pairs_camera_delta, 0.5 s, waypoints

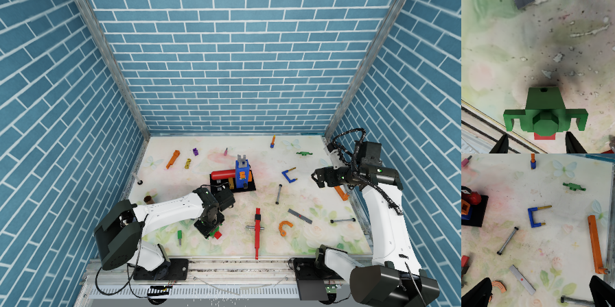R 361 78 719, -14 6 99, 97 -18 15, 94. L -81 308 772, -1 65 76, 68 -55 49, 52. Camera 861, -1 -64 -77

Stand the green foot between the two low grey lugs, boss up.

R: position x=+0 y=+0 z=-1 rotation rx=+0.0 ry=+0.0 rz=-0.2 | L: position x=+4 y=+5 z=+13 rotation rx=+1.1 ry=+1.0 rz=-1.2 grip=-1
